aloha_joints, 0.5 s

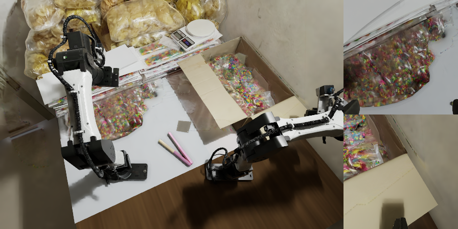R joints -79 80 78 -67 -43 -70, 169 -497 250, 72 -13 -68, -7 -99 12, 0. L joints 12 77 98 -84 5 12, 274 276 306, 46 0 -89, 0 -100 -1, 94. Camera -198 8 896, 48 2 -88, 1 -100 -1
[0.216, 1.343, 1.707, -1.468, 0.092, 0.202, 1.00, -1.375, 1.404, 1.365, -1.163, -0.752, -1.213, 0.00]

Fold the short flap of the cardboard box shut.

[0.216, 1.343, 1.707, -1.468, 0.092, 0.202, 1.00, -1.621, 1.650, 1.136, -1.082, -1.008, -1.615, 0.00]
